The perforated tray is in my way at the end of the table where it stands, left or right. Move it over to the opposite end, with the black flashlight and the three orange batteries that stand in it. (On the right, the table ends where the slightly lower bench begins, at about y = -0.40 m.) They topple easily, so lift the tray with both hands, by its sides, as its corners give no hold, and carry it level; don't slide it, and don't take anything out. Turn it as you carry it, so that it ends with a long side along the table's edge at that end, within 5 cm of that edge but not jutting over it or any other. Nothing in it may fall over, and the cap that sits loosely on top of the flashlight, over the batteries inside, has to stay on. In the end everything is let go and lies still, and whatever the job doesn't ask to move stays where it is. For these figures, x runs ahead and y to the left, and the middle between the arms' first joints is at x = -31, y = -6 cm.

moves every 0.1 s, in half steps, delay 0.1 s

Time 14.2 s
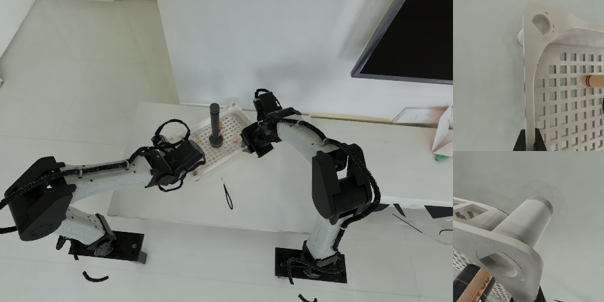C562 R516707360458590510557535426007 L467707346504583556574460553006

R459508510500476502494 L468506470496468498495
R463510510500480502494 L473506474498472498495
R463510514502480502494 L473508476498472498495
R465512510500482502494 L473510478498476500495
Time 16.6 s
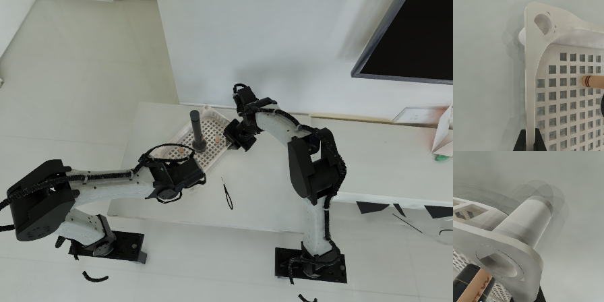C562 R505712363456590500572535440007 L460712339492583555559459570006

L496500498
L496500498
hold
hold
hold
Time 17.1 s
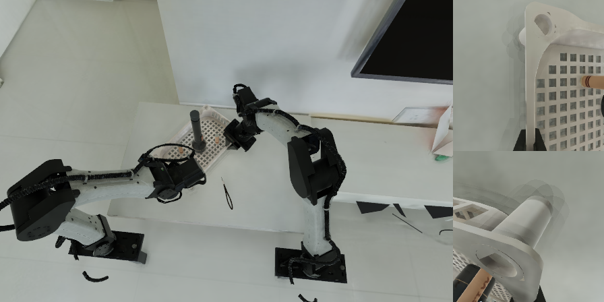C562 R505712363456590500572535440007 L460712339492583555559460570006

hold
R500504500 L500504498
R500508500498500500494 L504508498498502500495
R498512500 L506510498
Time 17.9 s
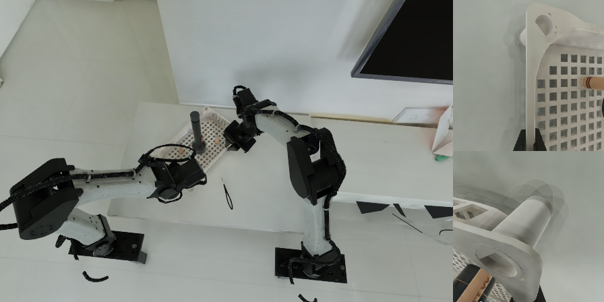C562 R504714363455589499571535439007 L460713339490584554560462570006

R494526500496498502494 L516522495496506494495
R494526500 L518524495496506492495
R494526498 L520524495496508492495
R494522498 L520522495497508490495
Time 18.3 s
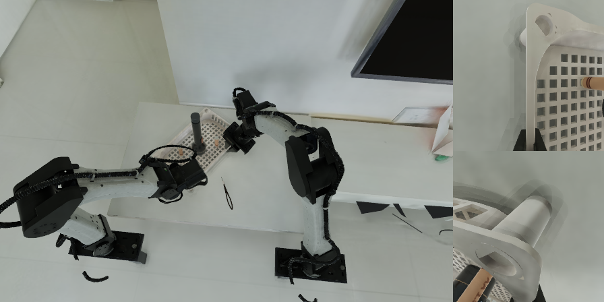C562 R504716363455589499571535439007 L460715339489584553560463571006

R492522498498500502494 L522520495497510490495
R492522496 L524520495497510490495
R490522495496500504494 L526518493497510490495
R490522495 L526518493495510490495
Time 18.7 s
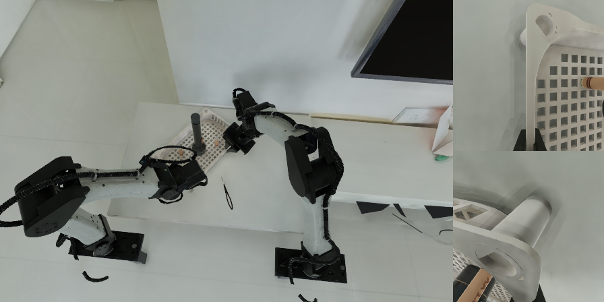C562 R504716363455589499571535439007 L460715339489584554560463571006

R490522493494498504494 L526518493495510490495
R490522493494498502514 L527516491495510490514
R492520494494498502500 L527516491495510490500
R492518494494500502506 L527512491495510488508
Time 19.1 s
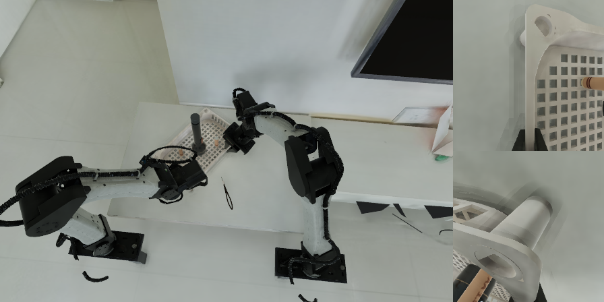C562 R504718363455589499571535439019 L459716339488584553560463571018

R494508492 L528508494497510488500
R498500494496500500507 L522500499499508490507
R502494496498500500510 L516494503502506492509
R506492496498500498517 L512490505502504492517
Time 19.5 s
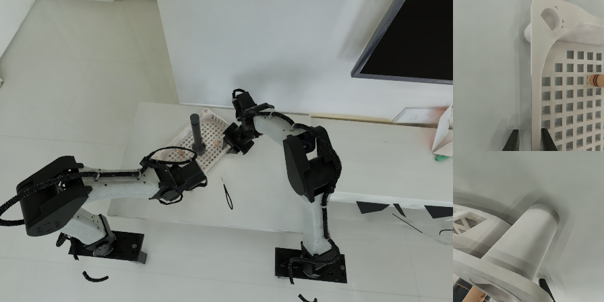C562 R503718364453588500570538440024 L460717338489585552560464571024

R512488495498500494512 L510486505502502494512
R518484493501502490506 L502484504502502494506
R527482491503502488500 L494482502500502494500
R527480491507506482500 L494478502495504488500
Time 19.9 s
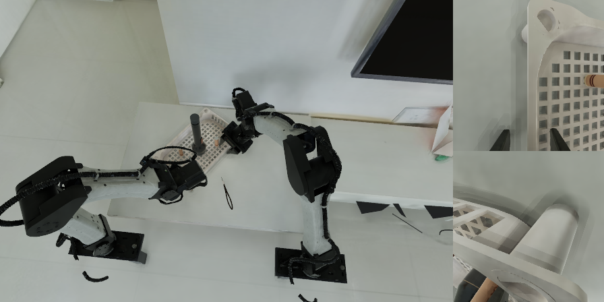C562 R502717365451587501570540440035 L459716339489584553559463571035

R529476492513510477500 L494478502491510483500
R530474496524514471500 L498484502483516475500
R526474501532518466500 L500490500478522469500
R524472509538520464500 L508492502476528463500
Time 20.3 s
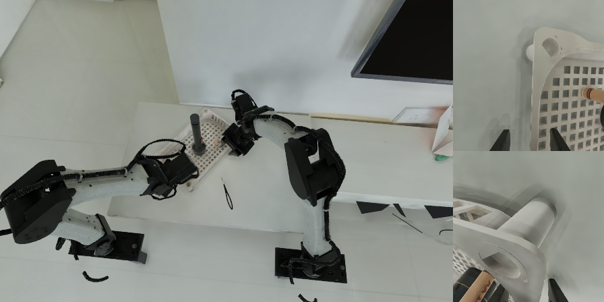C562 R504717363460591507572536440035 L454714340495588547556464574035

R523470517544524462500 L520490505476532457500
R523470519536520472500 L532488502484530463500
R525470523536522474500 L538488504486532461500
R526470528538522472500 L536490504486532459500
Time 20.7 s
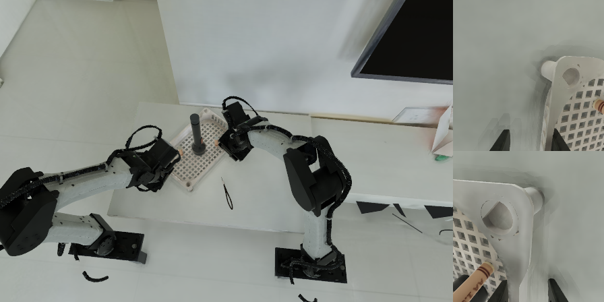C562 R504718362473594522573535441035 L451715340508593535557467576035

R525470525533520478500 L534488508492526463500
R525474525531518478500 L534488508494524468500
R524476527531518480500 L536488506496526468500
R523478525527516482500 L533490510498522470500
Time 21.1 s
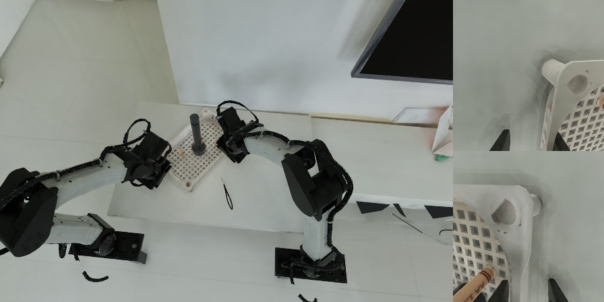C562 R505717363482592534573535442035 L451716341520594526557467575035

R521480523523514483500 L531492512499518474500
R521482519519512487500 L536492508503518478500
R519482517515510491500 L534490508507516482500
R515482513510508493500 L531488510509512484500
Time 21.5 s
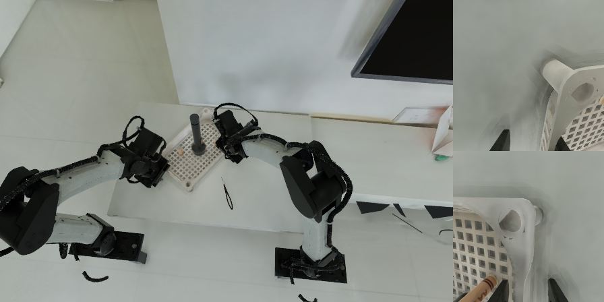C562 R506717365487591540573536442035 L451717341525594522558467575035

R515482511508506494500 L529488512509510484500
R514482509508506494500 L529486512509510484500
R514482509508506494500 L525486511509508486500
R512482509508506494500 L519488511507506490500
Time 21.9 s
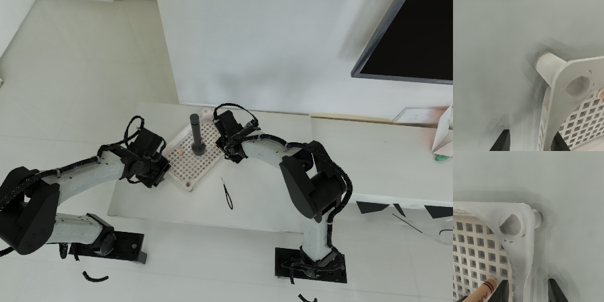C562 R507717366489590541573535441035 L454716341530593522559464572035

R508482506506504496500 L512490509504504494500
R504482504 L506494504
R498484502 L502496504
R496484500 L500496504
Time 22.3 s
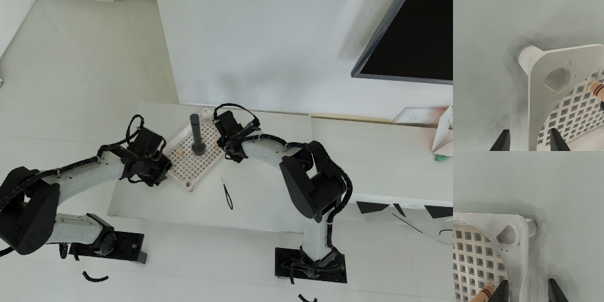C562 R508717366493590543572535440035 L455715342533592523559461571035

R496486500 L500496502
R496492498
R498498498
hold
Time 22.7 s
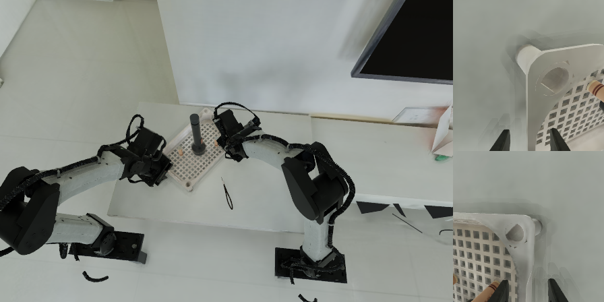C562 R508715367492589545572536441035 L455715342533592523559461571035

hold
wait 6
R496502498500500502495 L498500502500500500495
R494504498500500502495 L498502500500500500495
R494508498500500502490 L496506500500500500489
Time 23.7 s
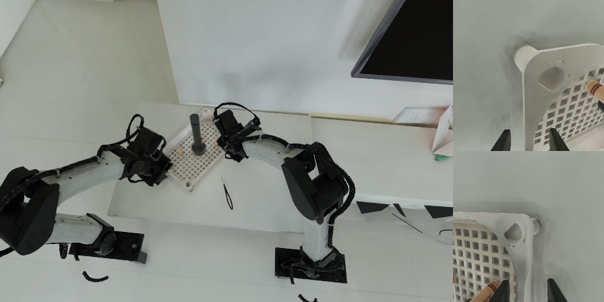C562 R508715366492589544572536441031 L455715342533591523559461570031

R492510498500500502492 L496510500500500500492
R494510498500500502487 L496510500500500500487
R496508498500500500491 L496510500500500500491
R498508500500502500489 L496508498500500500489
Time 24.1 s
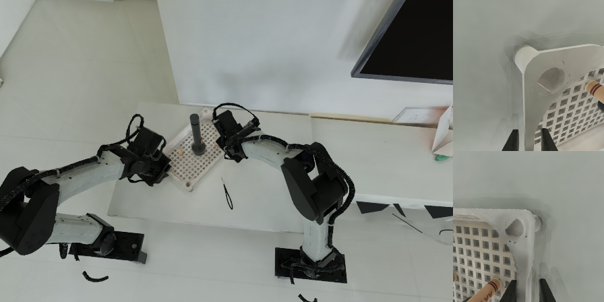C562 R507715366492589544572536441016 L455715342533591523559461570015

R498506500500502500493 L496506498500500502494
R500506500500502500488 L496506498500500502488
R500506500500500500492 L496506498500500502492
R500506500500500500493 L498506498500500500495
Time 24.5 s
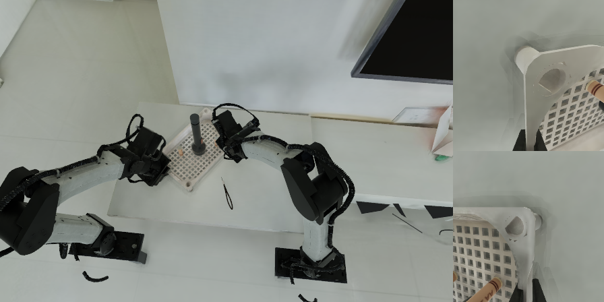C562 R507715366492589544571536440008 L455715342533592523560461570006

R500506500500500500493 L498506498500498500495
R500506500500500500493 L498506498500498500495
R500506500 L498506498
R500506500 L498506498
R500506500 L498504498
R500506500 L498504498
R500506500 L498504498
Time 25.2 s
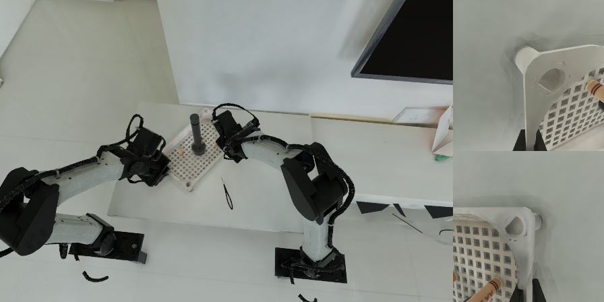C562 R507715366492589544571536440007 L455715342533591524560460570006

R500506500 L498504498
R500506500 L498504498
R500504500 L498504498
R500504500 L498504498
R500504500 L498504498
R500504500 L498504498
R500498500 L500500498
R500490500 L502494498500500500495
R500482500 L500486498
R500472500 L500480500
R500462500 L500470498
R500452500 L500462498
R500442500 L502454498
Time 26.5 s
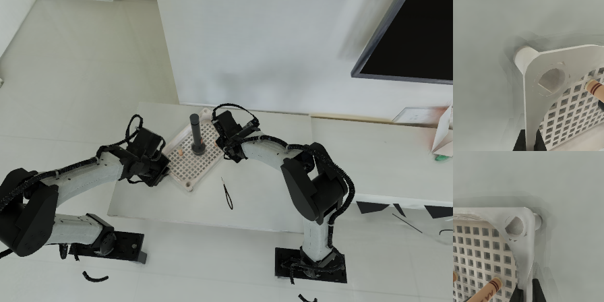C562 R506715365491589544571536440007 L455715342533591524559460570006

R504434504 L504448504
R501430510504500500493 L504444506
R499426514506498500493 L502442508504498498495
R487426519506492498493 L494446504506492498495
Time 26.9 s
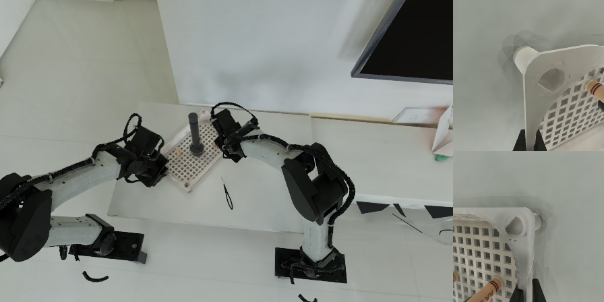C562 R505713364490591541572535440007 L454712340532592522559463572006

R475430525508486498493 L488448501506486498495
R454438533508478498493 L476456495506478498495
R438452541506472500493 L467468490506472500495
R419468546504464502493 L457480484502464502495
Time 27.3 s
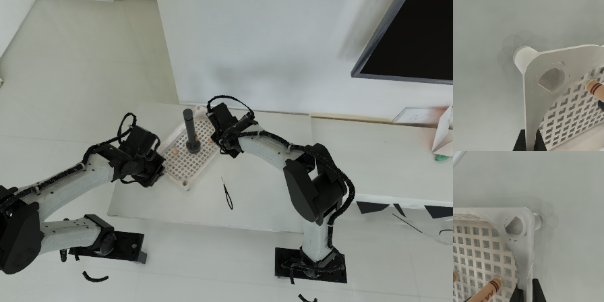C562 R501707368488590543577535447007 L451707339532591527552460575006

R408480541502460502493 L453490479500462502495
R420484536502466502493 L459490482500466502495
R420482536504466502493 L461492486502466502495
R418482537504466502493 L463492486502466502495
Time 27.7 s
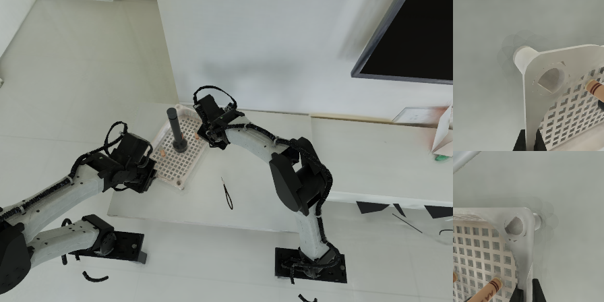C562 R488708372480590539585535462007 L445707335526592531538461584006

R420482536504466502493 L465494490502468500495
R422486532504468502493 L467498490502468502495
R432488528504472502493 L470498492502474500495
R438488527504476502493 L474498495502476502495
